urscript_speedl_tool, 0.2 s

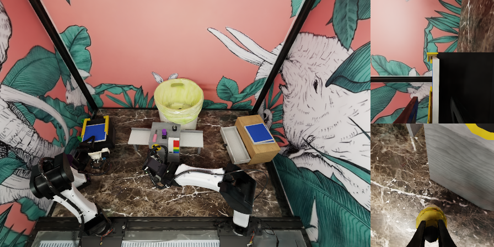R -112 804 355, -29 81 51, 88 1 48, 17. L -463 763 500, 15 0 99, 0 100 0, 43. Camera 904, 2 77 63, 100 -3 0

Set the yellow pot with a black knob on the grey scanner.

speedl(in_tool([-0.010, -0.002, 0.014, 0.00, -0.04, -0.01]), a=5) # right
rq_move(255) # right
speedl(in_tool([0.000, 0.000, 0.000, 0.00, 0.00, 0.00]), a=5) # left
rq_move(141) # left
